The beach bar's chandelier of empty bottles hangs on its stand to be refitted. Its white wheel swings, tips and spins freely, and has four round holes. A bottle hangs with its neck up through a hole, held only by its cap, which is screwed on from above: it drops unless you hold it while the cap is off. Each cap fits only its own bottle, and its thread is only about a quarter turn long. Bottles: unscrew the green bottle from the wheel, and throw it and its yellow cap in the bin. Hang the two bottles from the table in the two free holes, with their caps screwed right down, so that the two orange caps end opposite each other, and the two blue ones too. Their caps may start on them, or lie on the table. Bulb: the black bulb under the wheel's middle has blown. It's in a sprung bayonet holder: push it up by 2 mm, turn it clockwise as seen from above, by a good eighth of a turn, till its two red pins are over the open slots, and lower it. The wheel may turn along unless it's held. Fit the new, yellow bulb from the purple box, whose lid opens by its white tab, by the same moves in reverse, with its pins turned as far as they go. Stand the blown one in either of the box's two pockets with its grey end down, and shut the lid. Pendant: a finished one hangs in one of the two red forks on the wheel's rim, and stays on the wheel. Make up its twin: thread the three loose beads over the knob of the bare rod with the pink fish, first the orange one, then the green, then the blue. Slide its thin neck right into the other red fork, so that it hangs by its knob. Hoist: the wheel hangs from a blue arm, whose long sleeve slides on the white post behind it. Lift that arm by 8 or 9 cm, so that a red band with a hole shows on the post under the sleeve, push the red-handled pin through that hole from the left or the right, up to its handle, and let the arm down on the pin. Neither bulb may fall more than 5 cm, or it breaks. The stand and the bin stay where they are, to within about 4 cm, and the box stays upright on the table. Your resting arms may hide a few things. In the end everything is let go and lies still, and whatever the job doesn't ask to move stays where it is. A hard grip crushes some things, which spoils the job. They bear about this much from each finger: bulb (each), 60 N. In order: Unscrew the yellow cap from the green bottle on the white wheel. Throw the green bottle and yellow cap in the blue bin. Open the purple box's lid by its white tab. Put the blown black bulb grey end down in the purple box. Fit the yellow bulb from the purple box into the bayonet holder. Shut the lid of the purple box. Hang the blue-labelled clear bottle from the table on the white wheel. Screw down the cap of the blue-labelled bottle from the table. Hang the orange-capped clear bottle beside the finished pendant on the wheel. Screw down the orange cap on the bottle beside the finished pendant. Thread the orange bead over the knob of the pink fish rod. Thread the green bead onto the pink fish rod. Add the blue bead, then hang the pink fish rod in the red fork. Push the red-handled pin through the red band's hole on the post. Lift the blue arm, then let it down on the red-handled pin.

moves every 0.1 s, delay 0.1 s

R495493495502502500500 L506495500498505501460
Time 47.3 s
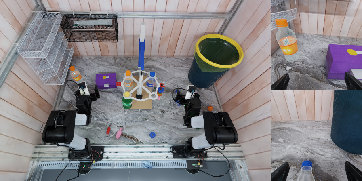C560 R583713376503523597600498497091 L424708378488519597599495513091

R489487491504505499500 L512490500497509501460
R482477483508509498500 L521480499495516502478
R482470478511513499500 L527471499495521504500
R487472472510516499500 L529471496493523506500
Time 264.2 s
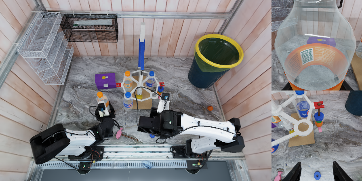C560 R531674324507566575599503489050 L454703346477508597597497524056

L517519465499509507490
L508516474499505507490
L508514478500504507490
L513513479500505508490
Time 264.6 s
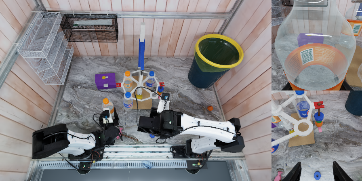C560 R531674324507566575599503489050 L462705338489508599599497511056

L524512476501509508490
L515507483501505506490
L516504487501504504490
L521503487501505504490
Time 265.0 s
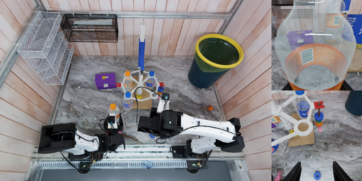C560 R531674324507566575599503489050 L471709332501508600600501499056

L530505484500508505490
L520505487501506506490
L521505489500505505490
L525506490499505505490
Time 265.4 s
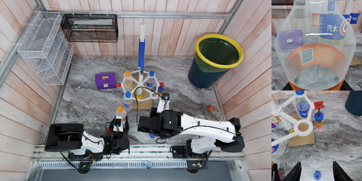C560 R531674324507566575599503489050 L481709328509508599600501490056

L536505488499507504490
L526506491499506505490
L525508492499506506490
L529507494499506505490
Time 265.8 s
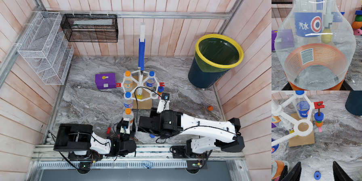C560 R531674324507566575599503489050 L492710325516509598599501484056

L540505493498508504490
L529504494499506504490
L529503496499506504490
L531503499500506504490
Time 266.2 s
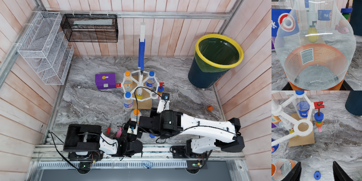C560 R531674324507566575599503489050 L503711324522511597598500478056

L540503500500507504490
L530502500500506504490
L528499505501505503490
L527498508502504503490
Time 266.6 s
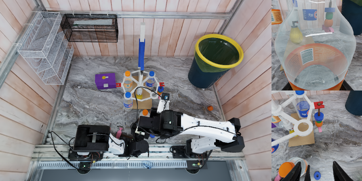C560 R531674324507566575599503489050 L515711324529511595596499471056

L530498510502504503490
L528497508502504503490
L517498505502503503490
L513500504501503504490
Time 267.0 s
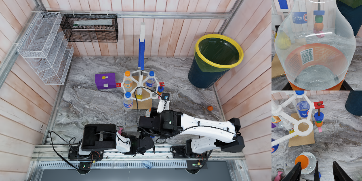C560 R531674324507566575599503489050 L525710327532510594595499468056

L511501503501502504490
L512500504501502504490
L511501503501502503490
L508502503501501504490
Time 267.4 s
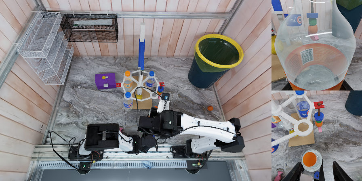C560 R531674324507566575599503489050 L529709328535508593594499465056

L507502503501501503490
L507502503501501503490
L507501503
L505502502500500503490
